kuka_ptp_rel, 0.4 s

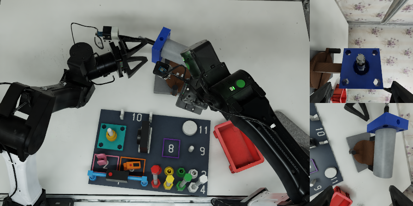R joints 34 87 85 -60 7 -40, 312 -119 231, 47 17 -87, 85 -35 39, 84. L joints -20 121 60 57 46 -90, 441 10 157, 40 -92 -4, 5 -2 100, 89. Camera -23 -23 990, 34 0 -94, 1 -100 1

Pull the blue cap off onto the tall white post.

R: PTP_REL {A1 -2.70, A2 4.26, A3 -0.03, A4 4.25, A5 2.99, A6 -2.37}
R: GRIP(84.3)
L: GRIP(90.0)
